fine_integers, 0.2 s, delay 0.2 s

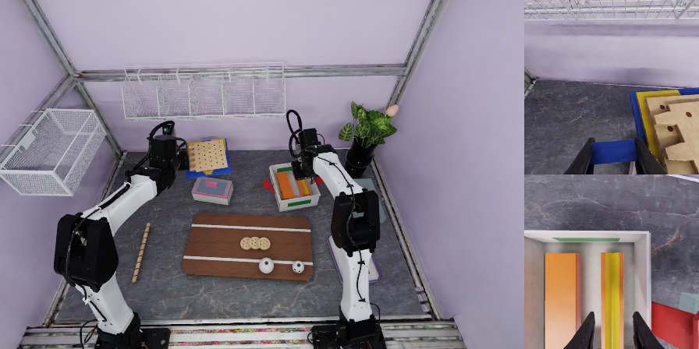R 528 -224 103, 46 3 -89, 18 -98 6, 35. L 541 227 208, 87 10 -49, 9 -100 -4, 35. Camera -118 -63 881, 64 -1 -77, -2 -100 -1
52776,-22363,10254,30221,2916,7358,3474,54075,22688,20771,-26424,-949,-15492,3460

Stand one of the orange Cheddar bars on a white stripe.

52871,-22510,8534,30221,2898,7368,3410,54075,22688,20767,-26422,-940,-15489,0
